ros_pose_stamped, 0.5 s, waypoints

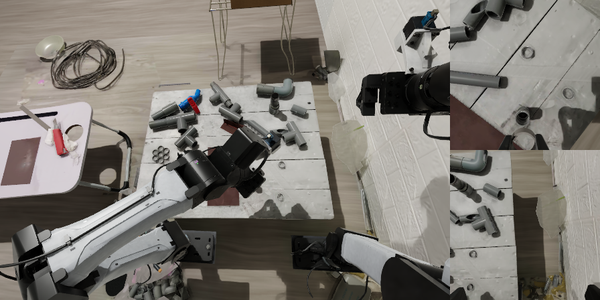R 273 -254 306, 45 1 -89, 0 -100 -1, 95. L 186 -4 131, 32 -38 -87, -76 -65 0, 20. Camera 0 0 700, 39 12 -91, 5 -99 -11
right_pose: {position: {x: 0.2730, y: -0.2539, z: 0.3055}, orientation: {x: -0.972, y: 0.004, z: -0.233, w: 0.005}}
right_gripper: {position: 0.0946}
left_pose: {position: {x: 0.1856, y: -0.0040, z: 0.1314}, orientation: {x: 0.878, y: -0.405, z: 0.232, w: 0.108}}
left_gripper: {position: 0.0198}

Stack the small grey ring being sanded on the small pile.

right_pose: {position: {x: 0.2731, y: -0.2537, z: 0.3055}, orientation: {x: -0.972, y: 0.004, z: -0.233, w: 0.006}}
left_pose: {position: {x: 0.1783, y: 0.0066, z: 0.0945}, orientation: {x: 0.879, y: -0.405, z: 0.228, w: 0.106}}
left_gripper: {position: 0.0167}
